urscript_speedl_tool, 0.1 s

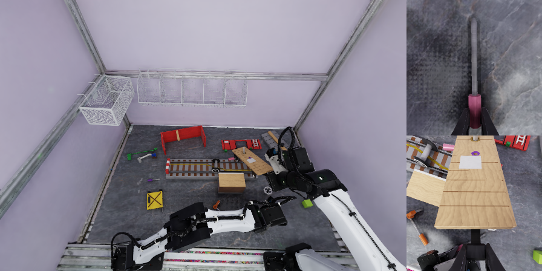R 281 641 312, -16 87 46, 95 0 32, 20. L 252 838 210, 28 91 31, 71 2 -71, 12. Camera 859, 1 77 64, 100 -1 0

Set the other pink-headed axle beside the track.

speedl(in_tool([0.000, 0.000, 0.000, 0.00, 0.00, 0.00]), a=5) # right
rq_move(255) # right
speedl(in_tool([0.007, 0.001, -0.007, 0.00, 0.00, 0.00]), a=5) # left
rq_move(255) # left
